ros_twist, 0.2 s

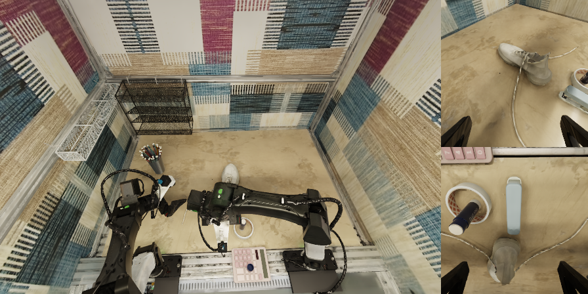R 131 41 158, 17 -1 -99, 0 100 -1, 93. L 235 217 175, 52 -74 -43, -81 -58 1, 92. Camera -116 47 879, 64 -2 -77, -4 -100 -1

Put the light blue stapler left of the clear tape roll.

finished: true
